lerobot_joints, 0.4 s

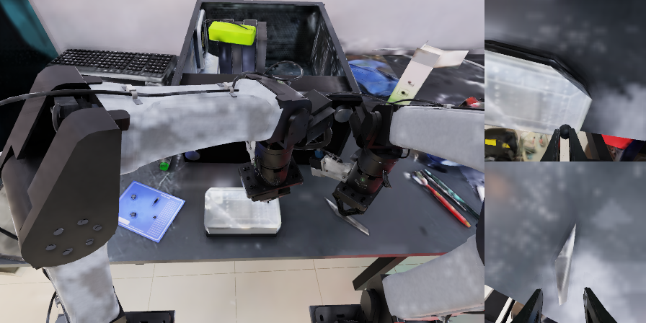R joints -2 85 49 -54 0 -48, 229 -240 43, 0 0 -100, 72 -70 -1, 40. L joints -54 106 85 -65 -3 -68, 222 -54 101, 8 -2 -100, 24 -97 4, 10. Camera -67 10 564, 63 -3 -77, -3 -100 1
{"right_j1.pos": -2.5, "right_j2.pos": 85.3, "right_j3.pos": 48.9, "right_j4.pos": -54.0, "right_j5.pos": -0.3, "right_j6.pos": -48.5, "right_grip.pos": 44, "left_j1.pos": -53.5, "left_j2.pos": 106.1, "left_j3.pos": 85.3, "left_j4.pos": -65.3, "left_j5.pos": -3.2, "left_j6.pos": -67.6, "left_grip.pos": 11}

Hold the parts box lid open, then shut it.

{"right_j1.pos": 4.8, "right_j2.pos": 79.6, "right_j3.pos": 57.6, "right_j4.pos": -65.5, "right_j5.pos": -0.9, "right_j6.pos": -51.3, "right_grip.pos": 61, "left_j1.pos": -48.4, "left_j2.pos": 100.9, "left_j3.pos": 83.9, "left_j4.pos": -69.2, "left_j5.pos": -2.0, "left_j6.pos": -59.6, "left_grip.pos": 6}
